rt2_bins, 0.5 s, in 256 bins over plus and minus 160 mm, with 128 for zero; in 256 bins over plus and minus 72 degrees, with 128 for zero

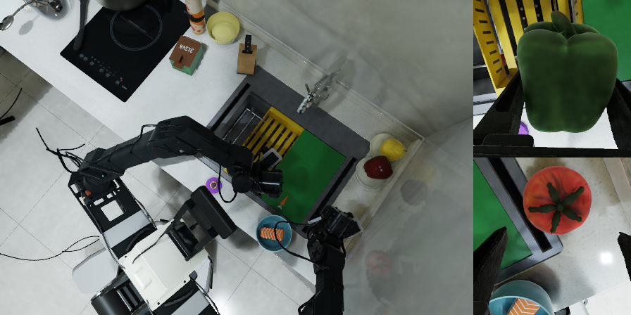R 409 -230 309, 37 -9 -93, -26 -96 -1, 92. L 358 32 290, 34 3 -94, 5 -100 -2, 60. Camera 218 -44 1320, 12 15 -98, 78 -62 0

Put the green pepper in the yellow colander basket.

0 128 128 128 128 128 128 0 214 171 110 127 114 143 121
